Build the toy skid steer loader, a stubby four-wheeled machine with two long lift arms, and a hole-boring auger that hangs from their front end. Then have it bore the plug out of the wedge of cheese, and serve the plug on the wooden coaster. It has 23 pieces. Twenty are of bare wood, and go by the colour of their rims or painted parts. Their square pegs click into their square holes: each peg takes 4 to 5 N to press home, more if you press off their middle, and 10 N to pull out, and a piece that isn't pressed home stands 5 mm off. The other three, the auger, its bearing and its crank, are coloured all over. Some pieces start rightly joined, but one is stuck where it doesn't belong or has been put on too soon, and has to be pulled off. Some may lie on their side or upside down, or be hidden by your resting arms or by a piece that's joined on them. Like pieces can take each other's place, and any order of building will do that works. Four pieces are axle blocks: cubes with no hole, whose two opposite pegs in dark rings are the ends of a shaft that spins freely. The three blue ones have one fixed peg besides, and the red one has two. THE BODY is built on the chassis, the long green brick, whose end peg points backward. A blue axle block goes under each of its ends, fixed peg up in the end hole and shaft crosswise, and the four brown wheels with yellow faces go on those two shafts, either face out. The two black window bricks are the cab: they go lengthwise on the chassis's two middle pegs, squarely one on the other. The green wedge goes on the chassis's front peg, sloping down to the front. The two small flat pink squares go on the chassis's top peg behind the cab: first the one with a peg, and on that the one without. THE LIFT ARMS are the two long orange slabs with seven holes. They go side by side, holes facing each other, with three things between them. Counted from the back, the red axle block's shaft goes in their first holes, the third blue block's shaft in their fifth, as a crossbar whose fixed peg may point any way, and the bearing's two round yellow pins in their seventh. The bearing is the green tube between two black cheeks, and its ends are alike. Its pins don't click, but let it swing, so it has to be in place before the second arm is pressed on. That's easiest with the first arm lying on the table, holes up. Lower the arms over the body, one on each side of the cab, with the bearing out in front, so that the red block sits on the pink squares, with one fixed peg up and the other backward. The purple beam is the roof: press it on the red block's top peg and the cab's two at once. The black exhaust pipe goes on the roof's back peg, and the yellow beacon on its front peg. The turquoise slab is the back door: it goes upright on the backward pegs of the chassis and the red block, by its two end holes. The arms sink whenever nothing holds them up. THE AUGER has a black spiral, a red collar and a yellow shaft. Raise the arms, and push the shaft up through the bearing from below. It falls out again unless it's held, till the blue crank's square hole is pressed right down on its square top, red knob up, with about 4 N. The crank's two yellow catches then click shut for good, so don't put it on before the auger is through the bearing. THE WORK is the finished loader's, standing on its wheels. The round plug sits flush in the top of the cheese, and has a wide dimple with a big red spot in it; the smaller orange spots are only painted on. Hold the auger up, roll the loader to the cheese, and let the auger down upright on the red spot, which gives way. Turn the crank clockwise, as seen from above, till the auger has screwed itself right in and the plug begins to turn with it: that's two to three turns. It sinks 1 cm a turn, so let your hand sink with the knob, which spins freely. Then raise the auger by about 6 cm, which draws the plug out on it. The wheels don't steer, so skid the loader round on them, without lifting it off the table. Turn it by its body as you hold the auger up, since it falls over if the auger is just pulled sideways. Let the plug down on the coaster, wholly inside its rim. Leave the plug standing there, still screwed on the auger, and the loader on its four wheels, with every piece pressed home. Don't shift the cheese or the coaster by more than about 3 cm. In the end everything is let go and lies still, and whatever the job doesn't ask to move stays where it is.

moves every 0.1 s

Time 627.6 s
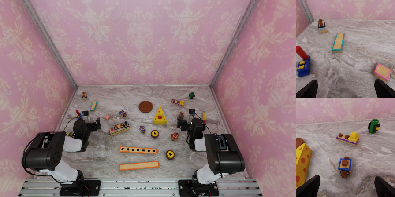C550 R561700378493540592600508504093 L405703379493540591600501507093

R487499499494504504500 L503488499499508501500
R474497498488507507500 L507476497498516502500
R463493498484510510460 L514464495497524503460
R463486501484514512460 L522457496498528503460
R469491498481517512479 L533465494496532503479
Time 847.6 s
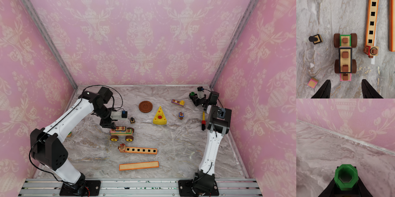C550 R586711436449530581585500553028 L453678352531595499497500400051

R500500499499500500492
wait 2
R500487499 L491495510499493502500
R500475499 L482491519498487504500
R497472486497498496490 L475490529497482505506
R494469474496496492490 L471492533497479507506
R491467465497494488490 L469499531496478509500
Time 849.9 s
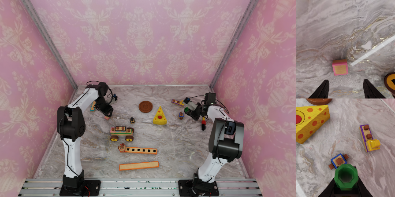C550 R565696385459577549561482577028 L429705387506600500579495439056

R483500456492493486490 L491513502500491507500
R483502455492494486490 L491509501500494506500
R483502455492494486490 L492506501500496505500
R483502456492494486490 L492505500499497505500
R483502456491494487490 L492505499499498505500
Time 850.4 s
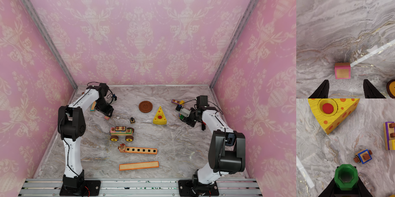C550 R556695370469587539549480585028 L429707388505600501583497444056

R484504456491495487490 L492504498499499505500
R484505456491495486490 L493503498499499504500
R484506455490496486490 L496501499499499503500
R484506456490497486490 L498501499
R485506457490498486490
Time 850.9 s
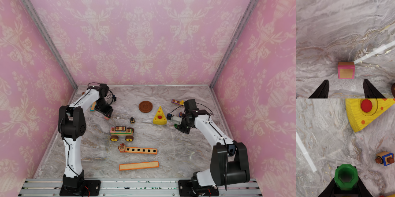C550 R546695356480594528536481591028 L427708388500600501584500445056

R486507457490498486490
R486507457490499486490 L500498499
R486508458490499485490 L500498499
R485508458491499485490 L501498499
R485508460491500485490
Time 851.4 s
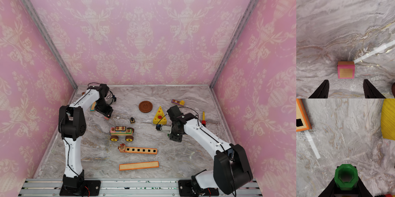C550 R535696341494598517523485596028 L426708388500600500584500445056

R485508462491500485490 L501498501
R484508465491501484490 L500498501
R482509468491500484490 L500498501
R479508473492500484490 L501498502
R478508476492500484490 L501498502
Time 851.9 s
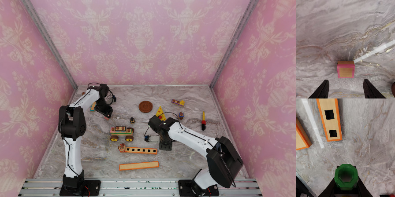C550 R523699329509599508512491599028 L426708388500600499584500445056

R488505484494502488490 L501498502
R489506489495502489490 L500499502
R491505491495502489490 L500499501
R488506493495500489490
R492506492495500491490
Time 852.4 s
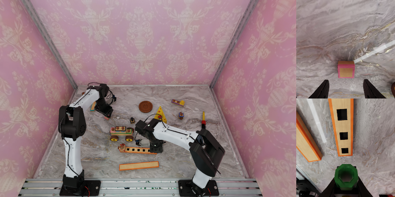C550 R514702326519598504509495599028 L427708388500600500584500445056

R498505495495500491490
R500504497496501491490
R498504499496500492490
R499505498496499492490
R502503497496500492490
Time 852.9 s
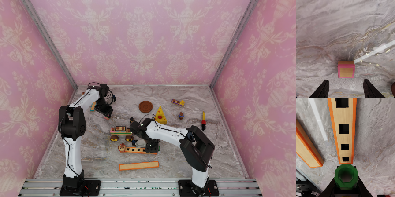C550 R510704327523597501508497600028 L427708388500600500584500445056

R503503497496500492490
R502503497496499492490
R503504497496499492490
R504503496496499493490
R506502496497500493490
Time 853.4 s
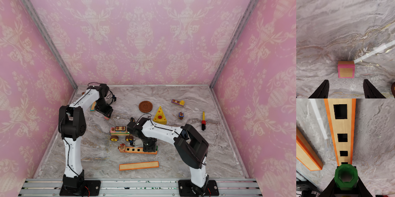C550 R507705328526597500507498600028 L427708388500600500584500445056

R508501495497500494490
R508501495497500494490
R509501495497500494490
R509501495497500494490
R509501495497500494490
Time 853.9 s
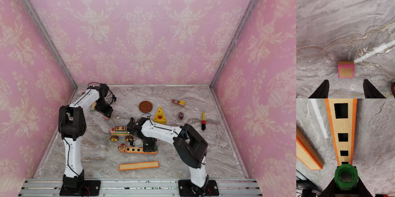C550 R508705327527596499507499600028 L427708388500600500584500445056

R508501496498500495490
R505500497499500497490
R503500498
hold
hold
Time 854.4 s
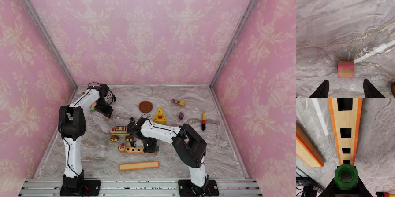C550 R509705327531595498507500600028 L427708388500600500584500445056

hold
R502502499
R503504499502500501490
R503506499
R502507500
R498505502
R497504502502500502490
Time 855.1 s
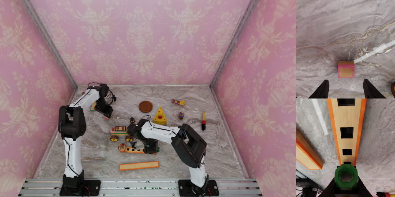C550 R510707326532595498507500600028 L427708388500600500584500445056

R498506501
R499507500
R500509500
R500509500
R500509500
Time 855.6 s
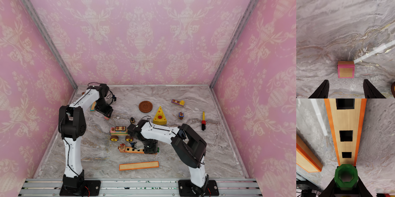C550 R510708326531595499507499600028 L427708388500600500584500445056

R500508501
R500507501
R500507500
R501506500
R501506500
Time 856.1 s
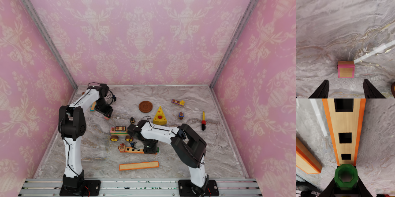C550 R510708326531595499507498600028 L427708388500600500584500445056

R501506500
R500505500
R500503500
hold
hold
hold
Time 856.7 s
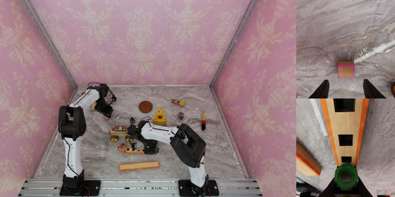C550 R510710326531595499507499600028 L427708388500600500584500445056

R500500500500500501514
hold
R500500500500500500522
R499498501500500501512
R499498501500500501507
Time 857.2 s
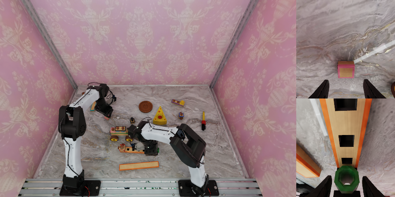C550 R510710326531595499507499600052 L427708388500600500584500445056

R499498501
R499498500
R499498500
R499498500
R499498500
R499498501
R499498501
R497485501
R494473501
R493462501
R494458499
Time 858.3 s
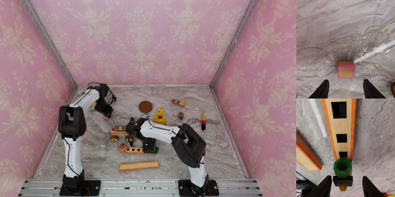C550 R507704328529596500507497600053 L427708388500600500584500445056

R498460496
R500462494
R507466499503505502500
R513468504508510506500
R520472512513514510500
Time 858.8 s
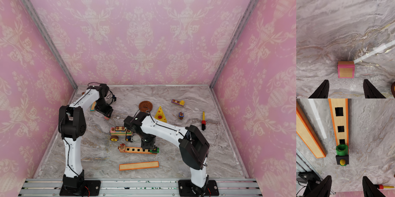C550 R506691329525597504510494599053 L427708388500600500584500445056

R525478518515517513500
R527487525517518513500
R523493529518518514500
R519496532519517515500
R517497534519517516500
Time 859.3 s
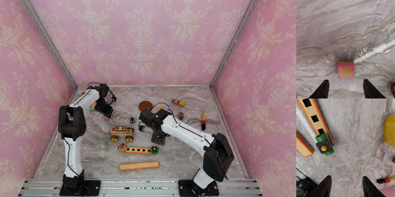C550 R519685335512598517533480592053 L427708388500600500584500445056

R517497535520517517500
R516496537521517517500
R516496537522516517500
R516496539522516518500
R516496540522516518500
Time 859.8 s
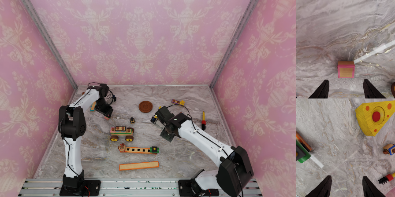C550 R530686345502594535555470578053 L427708388500600500584500445056

R515495541523516519500
R513495541523516519500
R512495541524516520500
R511494542524516520500
R512493543525515521500
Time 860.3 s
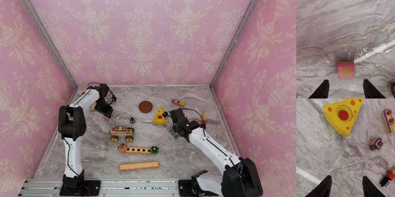C550 R540690354497585553575467557053 L427708388500600500584500445056

R512491544526515521500
R512490545527515521500
R511489545528515521500
R512488546529515521500
R513490546529515521500
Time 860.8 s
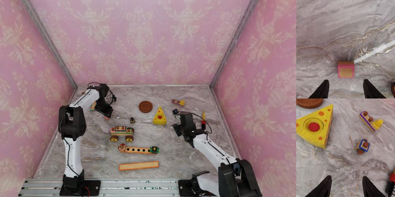C550 R549695364496571570590472533053 L427708388500600500584500445056

R513492546529515520500
R512493544529515520500
R511491542529515519500
R506482535526511516500
R505479532526510514500 L500508500
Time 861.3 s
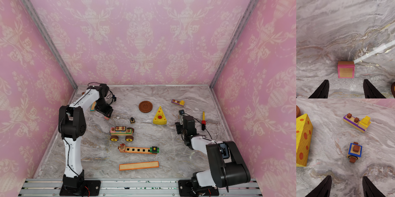C550 R554704372499559581598483513053 L427708388500600500584500445056

R505478529526510513500 L501514500
R507484525523510512500 L501519500
R507485519519508510500 L500519496
R507480518519508509500 L499519495
R506479517519507508500 L499519495
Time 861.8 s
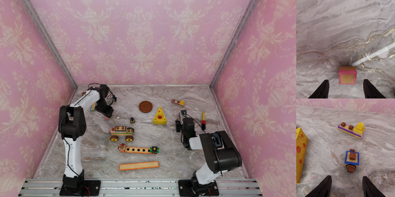C550 R555705377501548588600491503053 L427710389501600503584501445056

R505484515517507507500 L499520495
R505487512515507507500 L499520494497500500500
R505486512515507507500 L499518494497500500500
R504485511515506507500 L499516493496500500500
R503485510514505506500 L500514494496500501500
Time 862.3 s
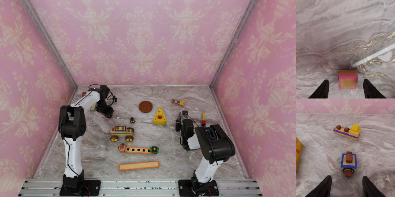C550 R557708379505543590600496497053 L427712390501600504584501445056

R502483508513504505500 L500513493496500501500
R501481508512503504500 L499513493496500501500
R501482507511503503500 L498512494496500501500
R502484506510502503500 L499510495497500501500
R502485505509502503500 L500505497
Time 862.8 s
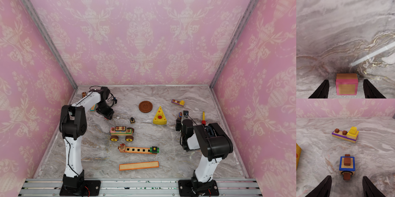C550 R557707380506539592600497494053 L427715389501600501584500445056

R501486504508502503500 L499501498
R499486504507501502500
R500489504506500501500
R500492503504500501500
R500496502
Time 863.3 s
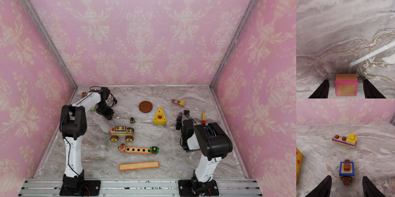C550 R558704382507533594600500493053 L427716388501600500584500445056

R499499501
R499500500
hold
hold
hold
L500499500500500500465
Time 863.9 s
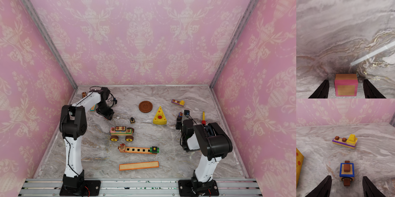C550 R558703382507532594600501493053 L427716388500600500584500445048

L500498501500500500465
L500499500500500500481
L500499500500500500491
L500499500500500500491
L500499500500500500491
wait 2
L500486500
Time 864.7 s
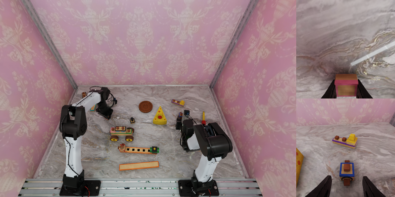C550 R558704382507533594600500493053 L427716388500600500584500445030

L500474500
L501461499501508500490
L503452498502515500490
L505449490502521500490
L507447485502524500490
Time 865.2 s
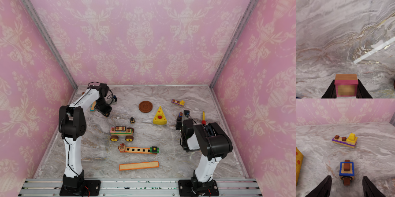C550 R558704382507533594600500493053 L427707388500600499579499438030

L512448479502526500490
L516452476502527500490
L519458471501528500490
L519464468501528500490
L519472463500528500490
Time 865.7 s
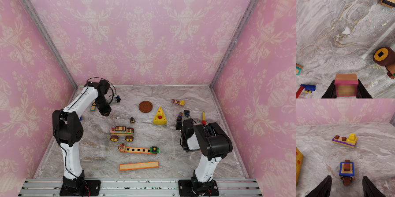C550 R558704382507533594600500493053 L432691378500600501553501415030

L519478460499527500490
L520483460500527500490
L521486461500527500490
L515489473501520500490
L514492478501518500490
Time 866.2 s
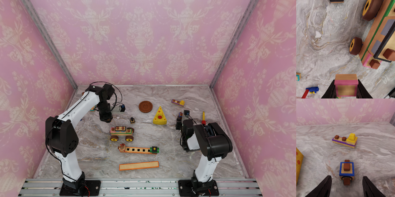C550 R558704382507533594600500493053 L439686364500600499526499403030

L512495479501516500490
L512497477501516500490
L511496484502512499490
L509496489503510498490
L508499492503509498490
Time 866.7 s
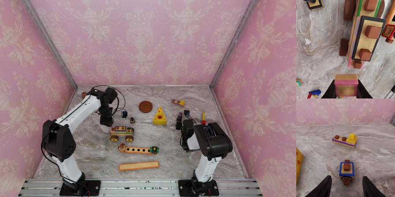C550 R558704382507533594600500493053 L442686357499600498512498401030

L508501491502509498490
L509500491502509498490
L508498494503507498490
L508498494503507498490
L508498494502507498490
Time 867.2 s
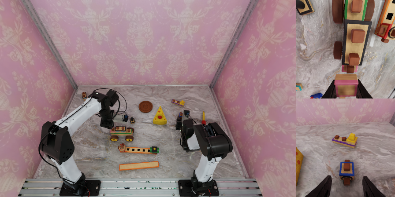C550 R558704382507533594600500493053 L444688354499600498504498400030

L508498494502507498490
L507498495502506498490
L506497496502505498490
L505496497502503498490
L504496498502502498490
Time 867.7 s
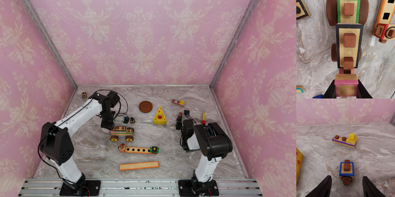C550 R558704382507533594600500493053 L445688353499600498500498400030

L504496498502502498490
L504497498502502498490
L504496498502502498490
L503497498
L503498499
hold
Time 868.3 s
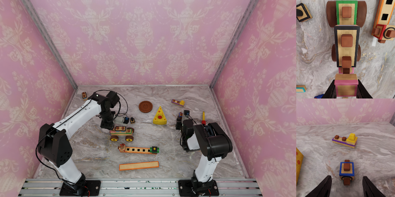C550 R558704382507533594600500493053 L445687353500600501498501400031

hold
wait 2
L501503499
L501506499500501500490
L501509499
L501506500
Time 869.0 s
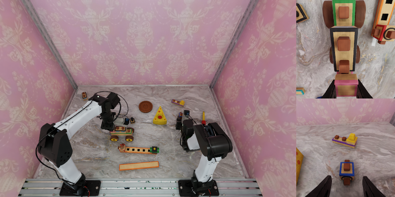C550 R558704382507533594600500493053 L446689352500600500497500400031

L501502502
L500499503
L500499502
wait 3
L499500501
L498500502
L498501502
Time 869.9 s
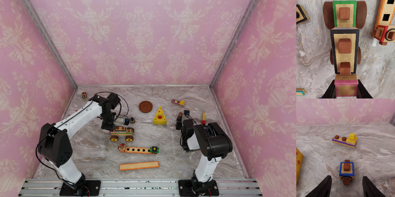C550 R558704382507533594600500493053 L446690352500600501496501400031

L498503502
L498503501
L497504501
L497505501
L498505501
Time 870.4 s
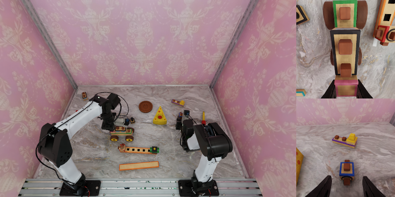C550 R558704382507533594600500493053 L446691353500600501496501400031

L498507500499498500490
L497509500
L497511500
L498512499498499501490
L498510499
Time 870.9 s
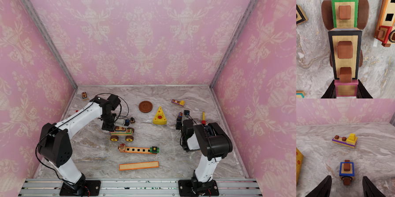C550 R558704382507533594600500493053 L446692353501600501496501400031

L498509499
L497509499
L497508499
L497508499
L497508499
L498508499
L499507499
L499506499
